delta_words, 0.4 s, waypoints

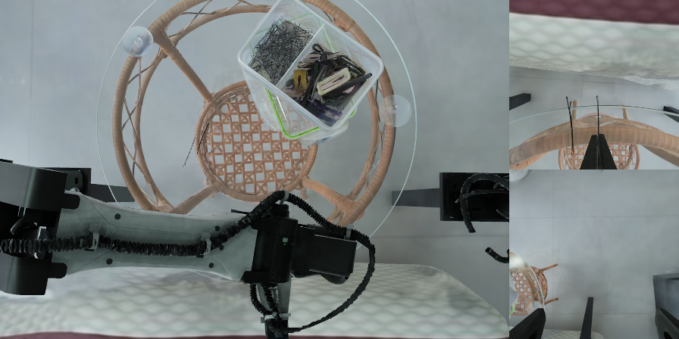R 449 387 274, 0 88 48, 100 0 0, 94. L 18 684 -109, 3 94 -35, -100 0 -7, 1. Camera 704, -2 100 7, 100 2 0

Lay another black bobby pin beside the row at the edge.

R right 0 open 1 L left 2 down 1 tipaway 0 open 13
